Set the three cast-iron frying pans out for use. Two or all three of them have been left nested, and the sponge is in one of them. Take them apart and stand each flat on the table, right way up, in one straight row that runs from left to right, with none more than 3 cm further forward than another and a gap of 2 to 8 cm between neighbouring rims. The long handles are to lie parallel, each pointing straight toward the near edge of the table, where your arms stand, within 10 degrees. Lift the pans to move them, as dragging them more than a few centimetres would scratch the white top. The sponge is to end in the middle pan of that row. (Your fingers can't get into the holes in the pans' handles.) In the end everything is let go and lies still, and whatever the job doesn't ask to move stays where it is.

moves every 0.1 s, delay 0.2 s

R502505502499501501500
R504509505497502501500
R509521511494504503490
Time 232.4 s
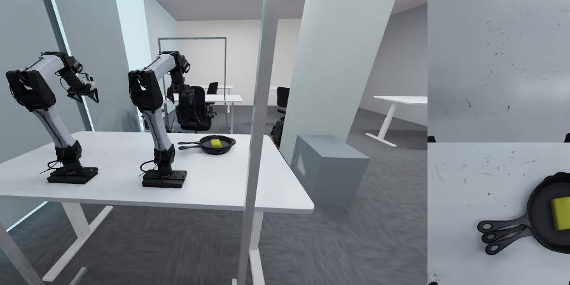C523 R455540487501587549600500497095 L319540496503587549600500493095

R513531517491506504490
R513529515492506504494
R514530516493507504489
R515529517493507504489
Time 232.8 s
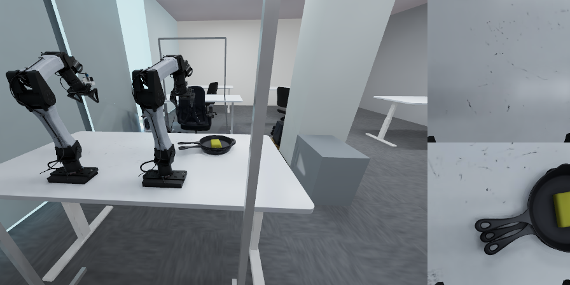C523 R457545489500590544600502495086 L319540496503587549600500493095

R517533519492508505494
R513526515493507504500
R512527515493507505489
R512528515493507506489
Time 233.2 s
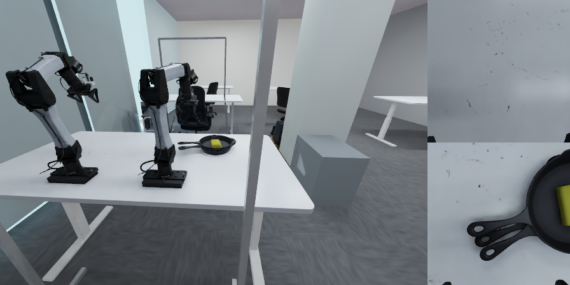C523 R462557496498594534599506488075 L319540496503587549600500493095

R515534518492508507494
R512526515494506506500
R510523516495506506489
R510522517495506507489
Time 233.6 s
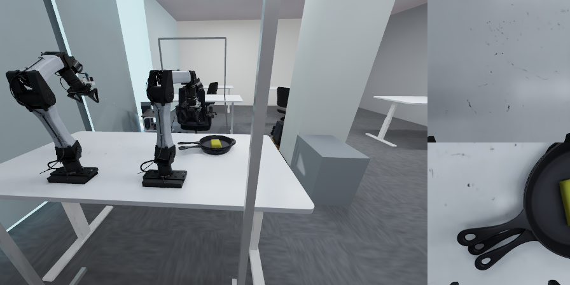C523 R466568500496597524598509481065 L319540496503587549600500493095

R513527521494507508494
R510523516495506507500
R509523514495505507489
R507518514495505507489
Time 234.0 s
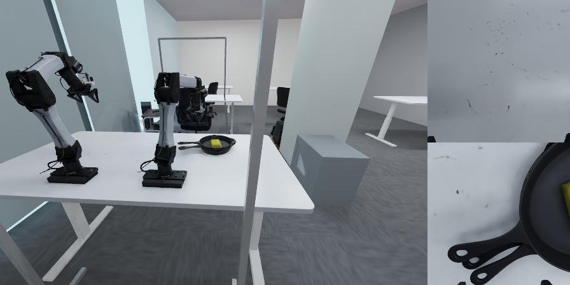C523 R471577506492598517596512474055 L319540496503587549600500493095

R509518516496505507494
R507520512495505508500
R504517507495504507500
R501508504497503506500
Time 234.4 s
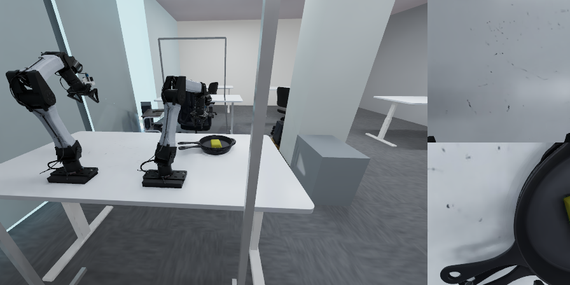C523 R475585511488599513594515470044 L319540496503587549600500493095

R500505504497503505494
R499504502497503505494
R500506502496503505500
R499508500496503506500
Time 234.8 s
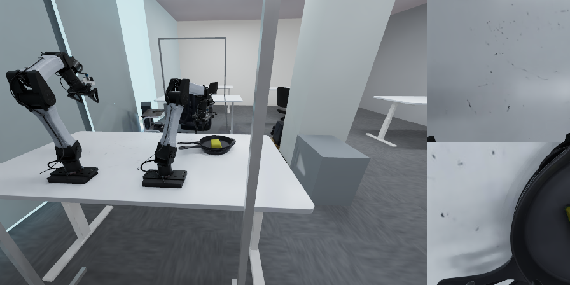C523 R476589513486598511593517467041 L319540496503587549600500493095

R500508499496502506500
R499507499496502506500
R499506500496502505500
R498504499497502505500
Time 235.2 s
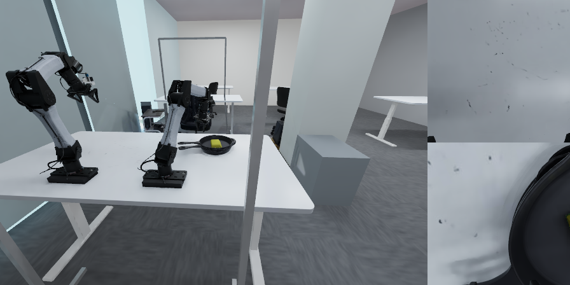C523 R478592515484598509592518465039 L319540496503587549600500493095

R497502497497502504500
R496500496497501504500
R496499495497501504500
R496499496497501504500
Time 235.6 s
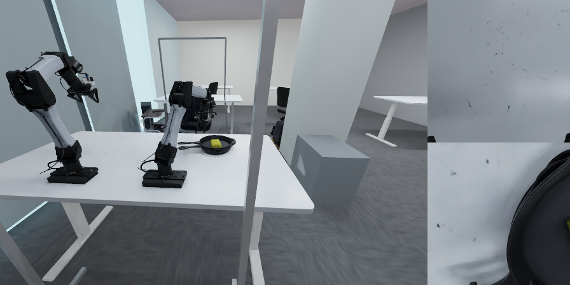C523 R478593516484598509592518465039 L319540496503587549600500493095

R496500495497501504500
R497501496498501503500
R497501496498501502500
R498500498
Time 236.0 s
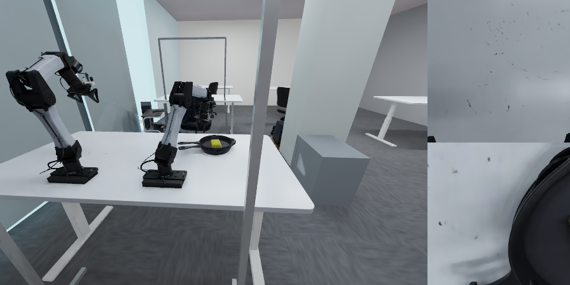C523 R478593515482598507591520464039 L319540496503587549600500493095

hold
hold
hold
hold
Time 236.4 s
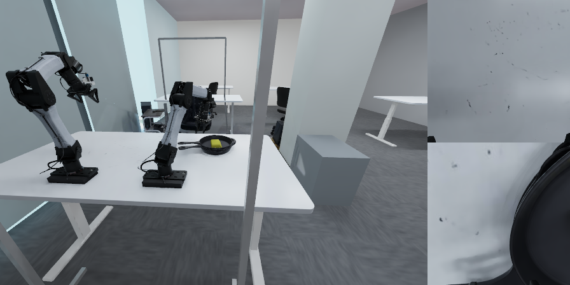C523 R477593514480598506591520463039 L319540496503587549600500493095

hold
R501506501
R501512501
R502524500
R502534499
R502530499
R503527502
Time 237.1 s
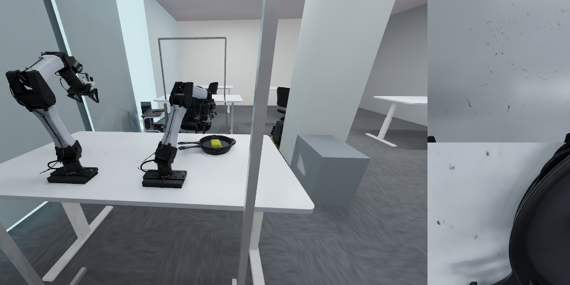C523 R477595515480598506591520463039 L319540496503587549600500493095

R504523503
R503522502
R503519501
R502517501
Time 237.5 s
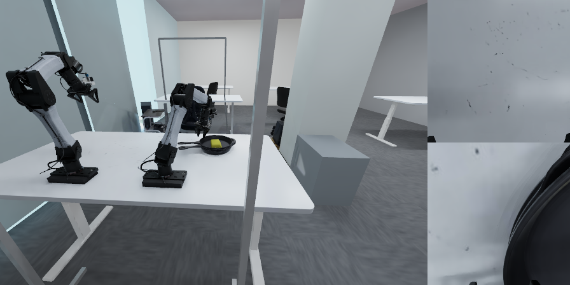C523 R477604514480598505590521462039 L319540496503587549600500493095

R502515500
R501515499
R501515498
R501515498
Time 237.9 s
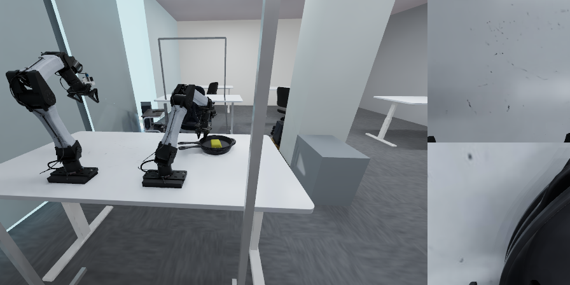C523 R478607515480598506590520463039 L319540496503587549600500493095

R501514498
R501511498
R500508497
R500506497
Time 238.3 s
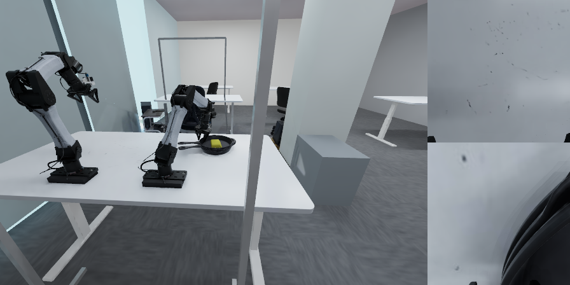C523 R478610515481598506590520463039 L319540496503587549600500493095

R500506497
R500505497
R500505497
R500504497
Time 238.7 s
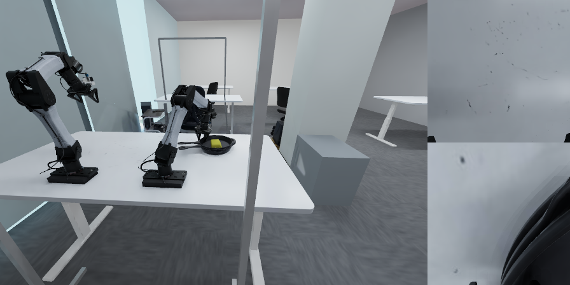C523 R478611515481598507590520463039 L319540496503587549600500493095

R501502498
hold
hold
hold
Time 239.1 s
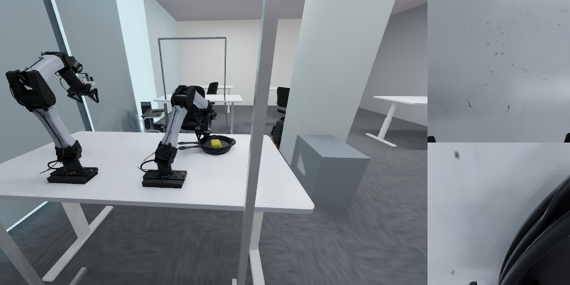C523 R478612514480598506590520462039 L319540496503587549600500493095

hold
R500500500500500500462
R500500500500500500462
R496499501501500502480
R496499501501501503481
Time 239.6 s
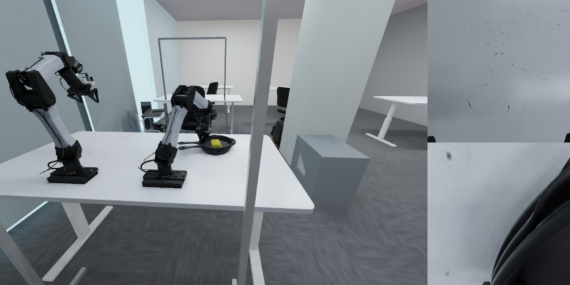C523 R479612514482598506591519462021 L319540496503587549600500493095

R496500501501502503481
R496496501501502503490
R496492501501502503490
R496487501501502503490
R496482501501502503490
R496478501501502503490
R496475500500503503490
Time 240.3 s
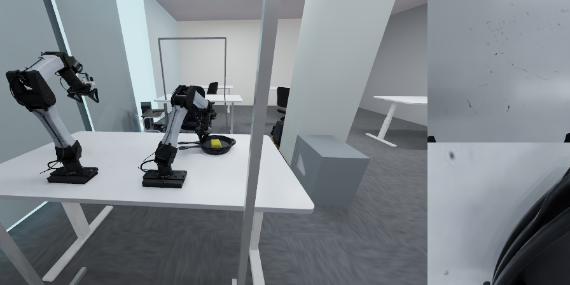C523 R479612514483598505592518465020 L319540496503587549600500493095

R496470500500503503490
R496467499500503503490
R496467498501502503484
R497467497501502503485
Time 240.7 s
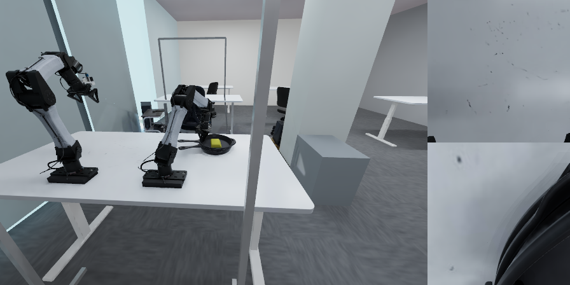C523 R479609515483598506591518464017 L319540496503587549600500493095

R500466495498501497485
R503465494496501491485
R508464492494501485490
R512465490493501480488
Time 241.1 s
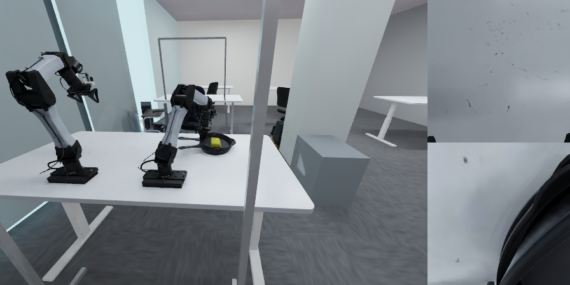C523 R479606515483598505591518463015 L319540496503587549600500493095

R517462489492501477489
R521460488492501475491
R524455489492501473493
R527452488492501471495
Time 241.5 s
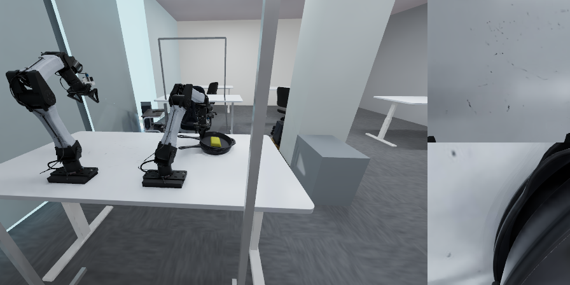C523 R479602514498600496593500463007 L319540496503587549600500493095

R527451489493500471500
R527451490492500471500
R528452490493500471500
R528452491496500473500
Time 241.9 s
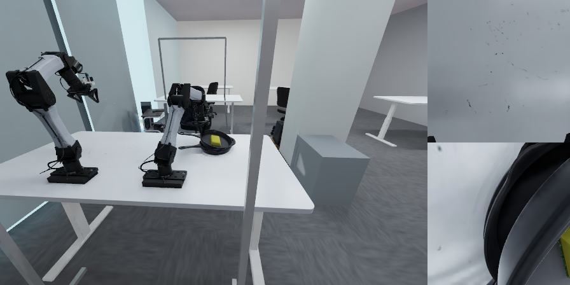C523 R480599513509599489592488463003 L319540496503587549600500493095

R528452490498500474498
R530451489498501475498
R530451489498501475498
R530452489498500475498
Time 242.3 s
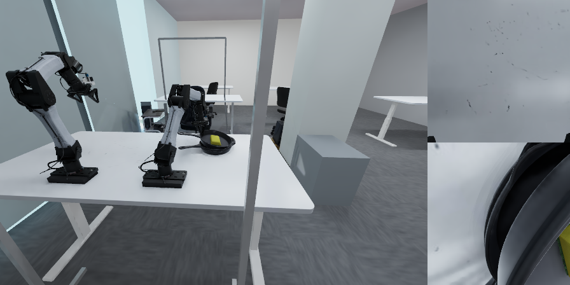C523 R479599514512598486592484464003 L319540496503587549600500493095

R530455489498500476498
R528461489498499478498
R527466489498499480498
R525470489498499481498
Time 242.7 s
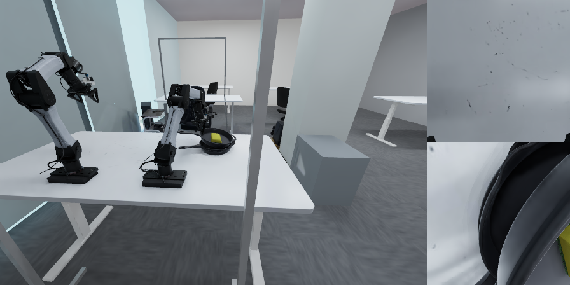C523 R480595514516598485591480463003 L319540496503587549600500493095

R524477492498499483498
R523486495498499485498
R520494498497499487498
R517500499497499489498
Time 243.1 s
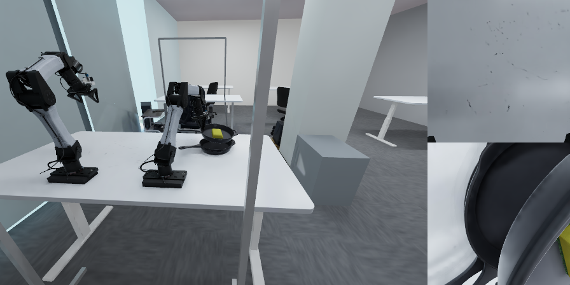C523 R482588511522596486589474463003 L319540496503587549600500493095

R515501500498499491498
R512502501498499493498
R510502501499499494498
R508503501498499495498
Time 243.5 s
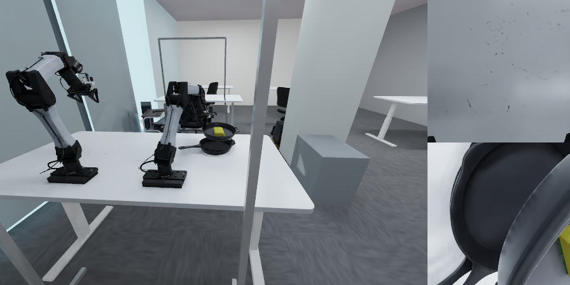C523 R484587511528595485588469463003 L319540496503587549600500493095

R508503500498499495498
R507502498497499496498
R507502497497499496498
R507502497497500496498
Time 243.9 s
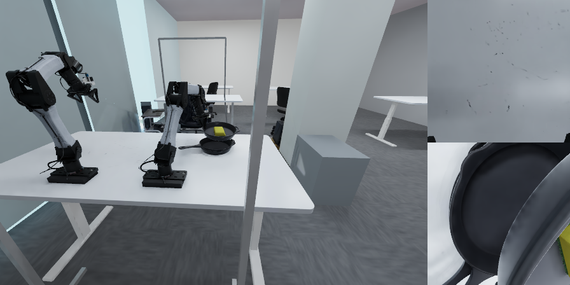C523 R485586511529595486587468463003 L319540496503587549600500493095

R507502497497500496498
R507502497497500496498
R507502497497500496498
R507502497497500496498
R507502497497500496498
R507502497497500496498
R507501497497500496498
R507499497498500496498
R507498497498500495498
R507496497499500495498
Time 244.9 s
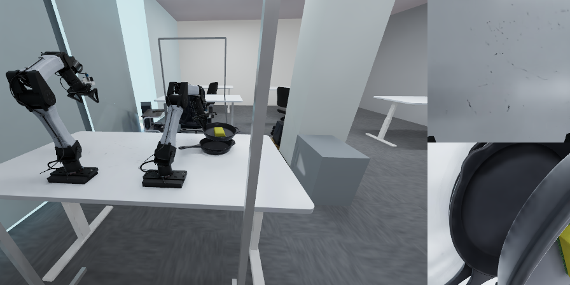C523 R485588512528595485587468463004 L319540496503587549600500493095

R507496497499500495498
R502497496499498495498
R498498496499496494498
R485498494499490493498
R473493494500485492498
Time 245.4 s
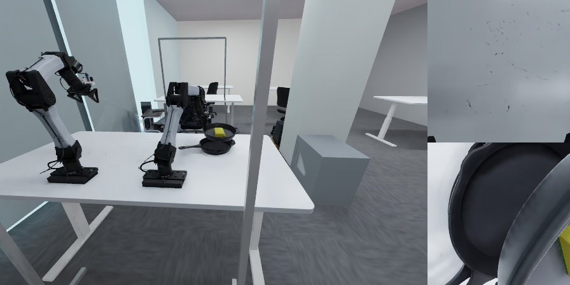C523 R485588511529595485587468464004 L319540496503587549600500493095

R463487495503480491498
R460479498507478491498
R474475501508483490498
R479477501508484490498
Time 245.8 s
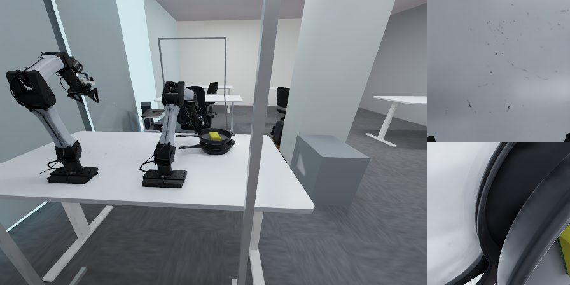C523 R474596507532593482592465481004 L319540496503587549600500493095

R479483500508484489498
R487486497506487490498
R480486496506486492498
R473486500507484494498
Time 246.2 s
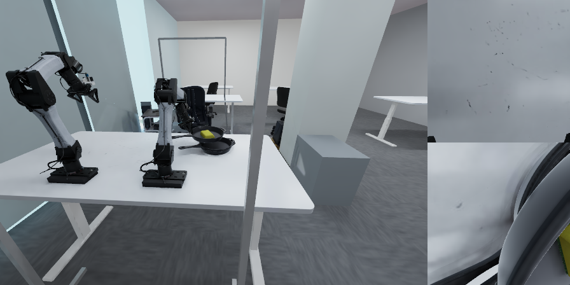C523 R462595506536593491593463498004 L319540496503587549600500493095

R474485502509485494498
R470486502509483494498
R468487503509483495498
R474488504509485495498
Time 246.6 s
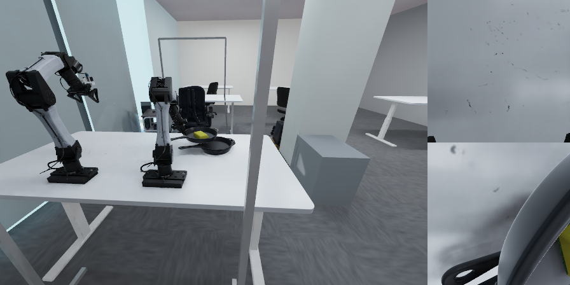C523 R453596503538592495592463512004 L319540496503587549600500493095

R472489503509484495498
R470490504509483496498
R474489504509485496498
R471489505510484497498
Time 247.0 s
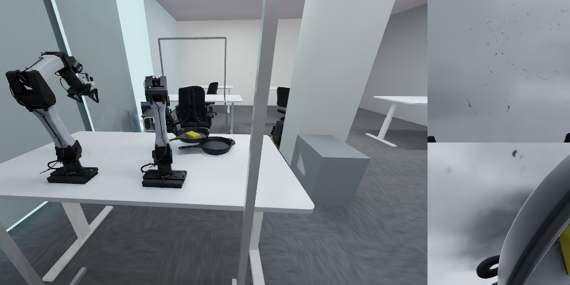C523 R441597500538592503588463528004 L319540496503587549600500493095

R468489506511484498498
R471489506511486498498
R467489506510485498498
R464490507510484499498
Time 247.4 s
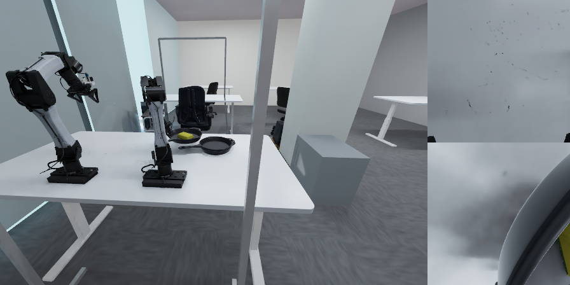C523 R429598497537592510581463546004 L319540496503587549600500493095

R469490507511486499498
R466492507511484500498
R463492506510483501498
R470490508510486501498
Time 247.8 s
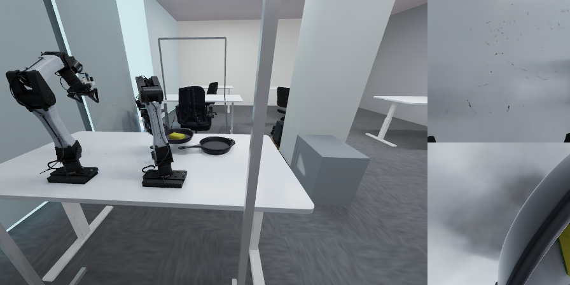C523 R417600494534593516571463560004 L319540496503587549600500493095

R465492509511484502498
R461495509510483502498
R467495509510486502498
R471506511510489503498
